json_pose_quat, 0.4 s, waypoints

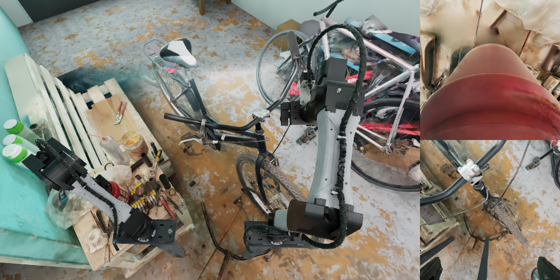R 283 -271 564, 47 0 -89, 0 -100 0, 93. L 173 471 154, 3 -13 -99, 82 -57 9, 36. Camera -139 -25 1111, 53 3 -85, 2 -100 -3
{"right": {"position": [0.283, -0.271, 0.564], "rotation": [0.001, -0.971, 0.002, -0.240], "gripper": 0.093}, "left": {"position": [0.173, 0.471, 0.154], "rotation": [0.062, 0.885, 0.461, -0.018], "gripper": 0.036}}

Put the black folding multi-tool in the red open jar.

{"left": {"position": [0.170, 0.469, 0.153], "rotation": [0.063, 0.885, 0.462, -0.025], "gripper": 0.050}}
